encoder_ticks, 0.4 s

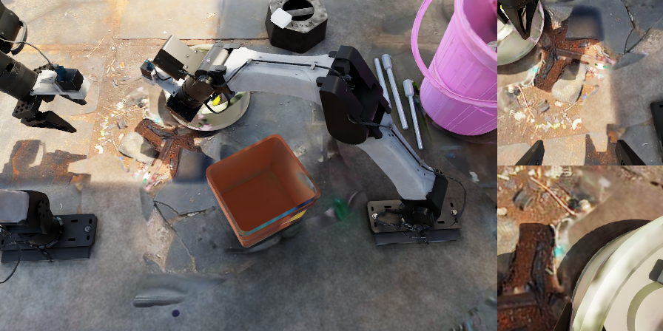R joints 62 138 118 -40 -1 2, 275 121 56, 22 44 -87, 87 -50 -3, 14. L joints -3 77 67 -83 30 97, 194 303 173, -9 -50 -86, -99 17 0, 63. Camera -200 -17 781, 40 -3 -92, -5 -100 1
2753,3623,3393,1592,2042,2072,14,2009,2928,2807,1101,2395,3157,63

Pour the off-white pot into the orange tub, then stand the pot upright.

2752,3605,3396,1616,2059,2068,0,2009,2928,2807,1101,2395,3157,62
